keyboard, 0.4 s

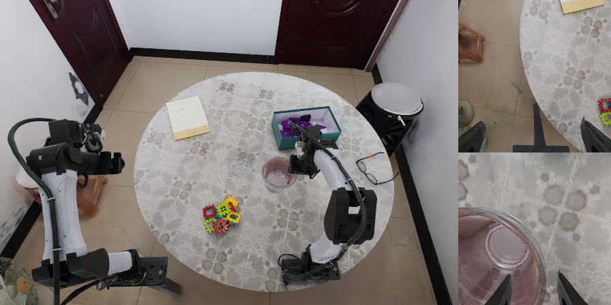R 252 856 485, -11 97 23, 99 12 -4, 43. L -397 661 401, 1 88 47, 100 -3 4, 92. Camera 980, -1 83 56, 100 2 0

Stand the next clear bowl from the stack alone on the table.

R> d2 f6 s1
